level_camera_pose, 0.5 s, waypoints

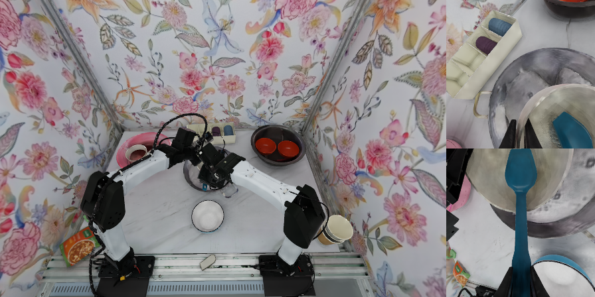R -70 698 410, -37 88 31, 87 44 -21, 19. L -98 702 563, 40 70 59, 63 26 -73, 9. Camera 872, 0 77 64, 100 0 0
R483675353463588531587544479019 L476676391540570559563526427009

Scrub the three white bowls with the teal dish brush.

R483669362465580549585549481000 L476675391540568561563528427000
